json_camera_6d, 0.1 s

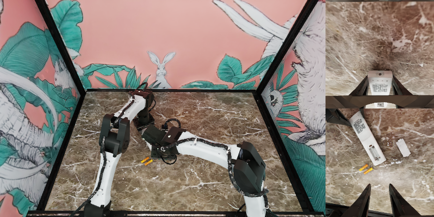R -9 207 834, -15 39 91, 99 10 12, 39. L -99 121 1009, 0 71 71, 87 -35 35, 48. Camera 881, 0 -63 -78
{"right": {"position": [-0.009, 0.207, 0.834], "rotation": [0.046, -0.915, 0.400, 0.988, 0.102, 0.119], "gripper": 0.039}, "left": {"position": [-0.099, 0.121, 1.009], "rotation": [-0.496, -0.615, 0.612, 0.868, -0.352, 0.350], "gripper": 0.048}}

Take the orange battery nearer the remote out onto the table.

{"right": {"position": [-0.007, 0.205, 0.828], "rotation": [0.040, -0.911, 0.410, 0.986, 0.102, 0.129], "gripper": 0.040}, "left": {"position": [-0.092, 0.128, 1.007], "rotation": [-0.519, -0.554, 0.651, 0.852, -0.393, 0.345], "gripper": 0.044}}
